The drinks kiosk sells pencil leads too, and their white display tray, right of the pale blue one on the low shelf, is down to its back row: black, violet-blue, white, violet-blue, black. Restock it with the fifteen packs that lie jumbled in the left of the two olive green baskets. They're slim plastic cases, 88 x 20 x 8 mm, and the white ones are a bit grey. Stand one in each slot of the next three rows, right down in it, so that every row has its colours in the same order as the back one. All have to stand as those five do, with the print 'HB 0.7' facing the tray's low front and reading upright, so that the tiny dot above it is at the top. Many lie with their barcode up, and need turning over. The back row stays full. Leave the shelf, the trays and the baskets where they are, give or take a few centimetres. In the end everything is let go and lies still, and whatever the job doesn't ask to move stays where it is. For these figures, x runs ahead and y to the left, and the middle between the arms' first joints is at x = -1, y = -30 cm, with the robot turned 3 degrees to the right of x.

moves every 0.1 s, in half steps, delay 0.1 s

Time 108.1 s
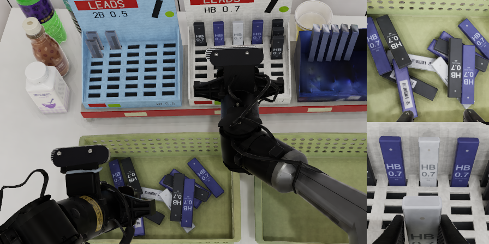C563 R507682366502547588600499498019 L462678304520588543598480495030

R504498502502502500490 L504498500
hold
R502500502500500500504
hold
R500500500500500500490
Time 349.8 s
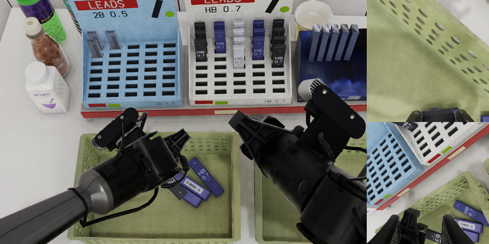C563 R512647315475568569570562464024 L468700328486591538578486560019

R493490493505498506500 L499470512525530526490
R493488493505498506500 L503468512525530524490
R493490493505498506500 L507466513527530523490
R493490495505498506500 L511464513526530521490
R493490495505498506500 L515462512528530521490
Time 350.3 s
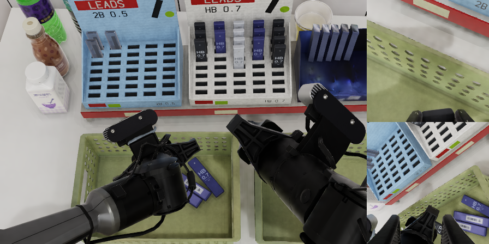C563 R510645313472566569568565465024 L470696331482581556592494538019

R493490495505498506500 L521460510528530519490
R493492493505500506500 L525458509528530517490
R493492493505500506500 L529456507530532517490
R493490493505498506500 L533454507530532515490
R493490495505498506500 L536454502530532515490
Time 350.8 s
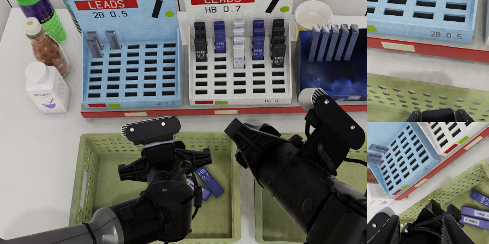C563 R509643311469564570566568467024 L475690333487567573599503514019

R493490495505498506500 L540452500530532513490
R493490493505498506500 L544452495530534513490
R493492493503498506500 L548450493529534511490
R493492495503498506500 L547454491527530509490
R493492495 L541458490525526505490
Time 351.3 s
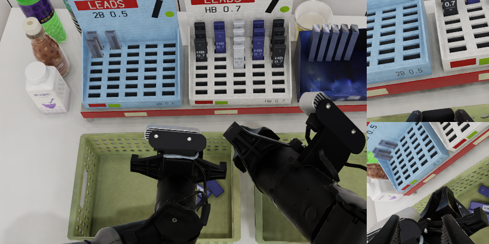C563 R508641310465562571564571469024 L484683332501552586598515490019

R493494495 L535464488521522504490
R496494496502500504500 L521472492514514501490
R498492498505500506500 L512478495514526541490
R498490496505500506500 L504482498515540581490
R495488494505498506500 L502486498518554613490
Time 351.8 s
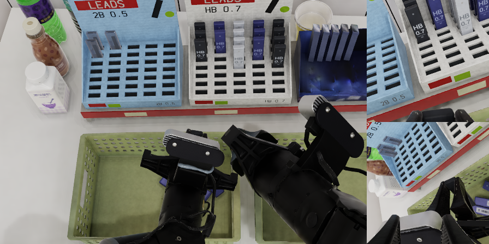C563 R506639308463561571562572470024 L489679331510543590591532475019

R493490493505498506500 L500486498519558625490
R493490493505498506500 L500488500519558627490
R493490493505498506500 L500488500519558627490
R493490493503498506500 L500488500519558627490
R493490493503498506500 L498488500519558627490
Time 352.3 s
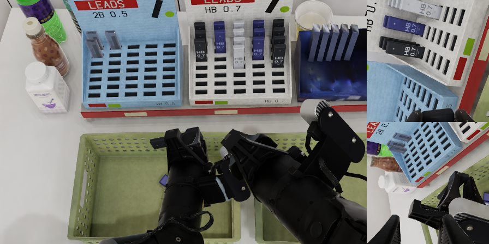C563 R505637306460558571560575472024 L489679330510543590517588456019

R496494496 L498488500513540585490
R498496498 L498486500509520543490
L498486500503506512490
L498488500
L498488502
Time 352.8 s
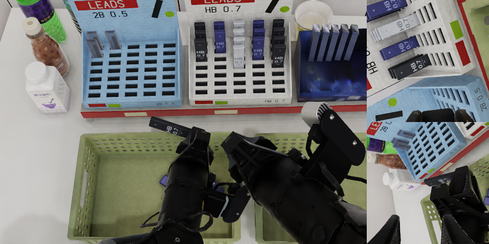C563 R505636305459557571559576473024 L490679330511543590464586463019

L498488502501498494490
L498488500502498496490
L498492500
L498494502
hold
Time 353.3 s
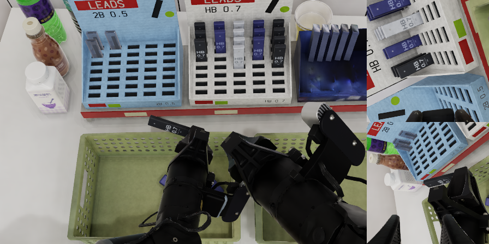C563 R505636306458557571558577473024 L489678330511542590465586464019

hold
R498496496500498502500 L500498500506516540490
R495494494502498504500 L500498500511536583490
R492516515495504494500 L498498500516550615490
R486540538488512485500 L498500500517554623490
R488542539488512483500 L498500500512538591490
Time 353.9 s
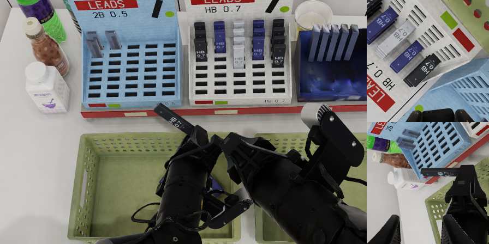C563 R504636306458556571558577474024 L489678330511542590427565479019

R491560545484514478500 L498500500511538589490
R495568549479516476500 L498500500512542595490
R496560543482514478500 L498500500511536585490
R498564540482514480500 L500500500511536581490
R500560538484512484500 L500500500510532575490
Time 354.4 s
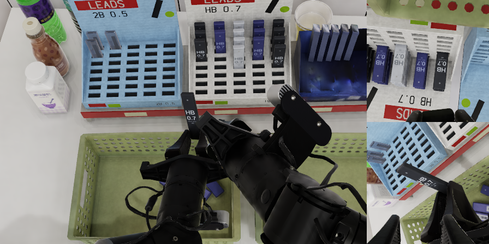C563 R501646315472567569564567462024 L489678330511542590401510508019

R500556538486512485500 L500500500510532573490
R499550532486510485500 L500502500509526563490
R501542528489508489500 L498502500508524557490
R502536522491506491500 L498502500508522553490
R504532518493504493500 L500502500507520548490
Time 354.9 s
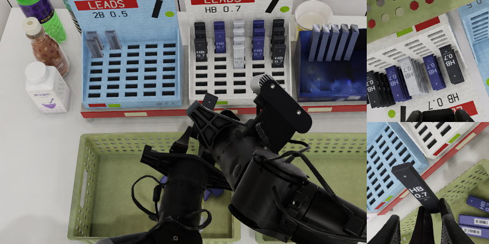C563 R500654321481572566566559455024 L489677330511542590409468526019

R502528516493504493500 L500502500504518542490
R500526516493502495500 L500502500504516540490
R500526516493502495500 L500502500504514538490
R499526514493502495500 L500504500506514536490
R499520512496502496500 L498504500505512530490
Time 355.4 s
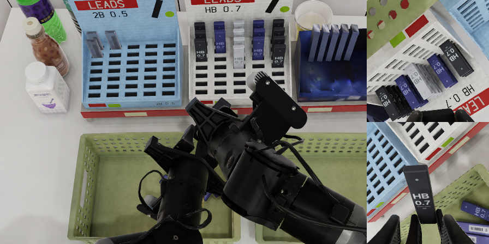C563 R500658324484574565567556452024 L489677330511542590424446535019

R499516510 L498504498502508522490
R501512508 L498504498501504514490
R501510506 L498504500501502510490
R499510506 L498504500501502508490
R498510504 L498504498501502508490
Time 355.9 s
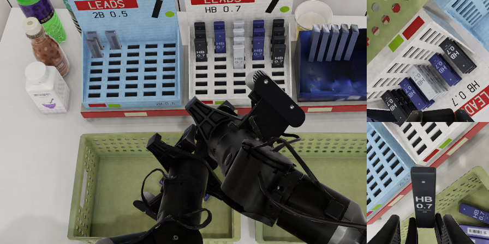C563 R500659325485575565568556452024 L489677331511542590430439537019

R498510504 L498504500501500506490
R498508504 L498504500
R500504502 L500504498
L502504498
L502504498
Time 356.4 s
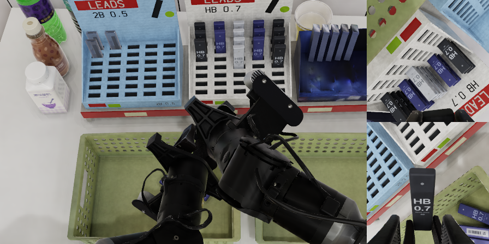C563 R500660326485575564568555451024 L489677331511542590431437537019

hold
hold
hold
hold
R501514514496502502511
R501526524494502503511
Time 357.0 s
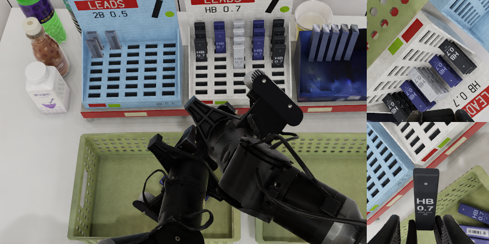C563 R500660326485576564568555451026 L489678330510542590432437537019

R499532530494502505506
R496522521
R494518515
R493518513
R493520513
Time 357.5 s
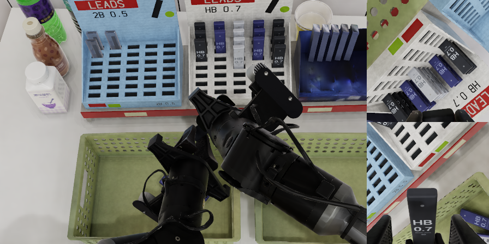C563 R500665330485577562566555448035 L489678330510542590432437537019

R495520511
R497518508
R497518508
R497518508
R495518507
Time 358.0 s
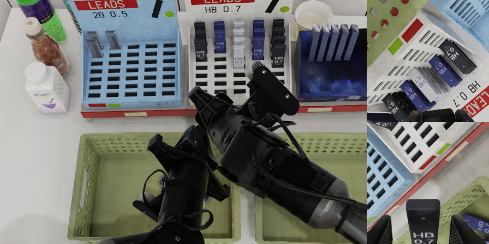C563 R500667333485577562565555448035 L489678330510542590432437537019

R495516507
R496512504
R498510502
R498506500
R498506498
